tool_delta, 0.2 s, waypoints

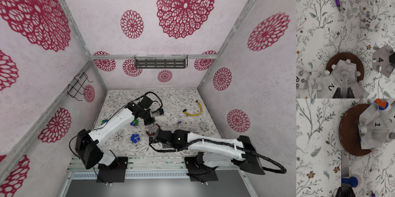R 104 678 197, -16 91 38, -1 -39 92, 8. L 40 605 295, 53 84 9, 17 0 -99, 10. Camera 799, 0 77 64, 100 0 0

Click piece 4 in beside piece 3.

R514502502496494486492 L485507508495493497490
